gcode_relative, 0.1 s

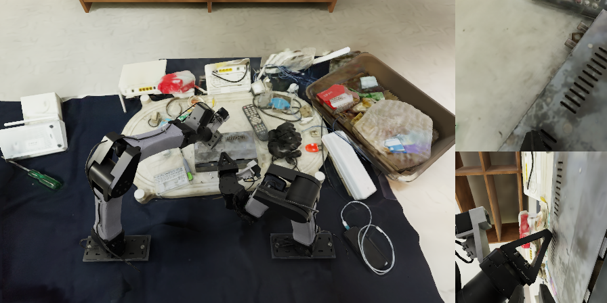R 295 -50 94, 98 16 -15, -15 1 -99, 15. L 404 -21 56, 41 -44 -80, -73 -68 0, 0. Camera -115 -49 916, 46 -1 -89, -1 -100 1

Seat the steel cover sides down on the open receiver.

T1 G91 G1 X0.0 Y-0.1 Z10.8 A0.1 B-0.2 C0.0 S14.9
T2 G91 G1 X2.3 Y-2.0 Z1.4 A-0.2 B-0.4 C-2.6 S0.0
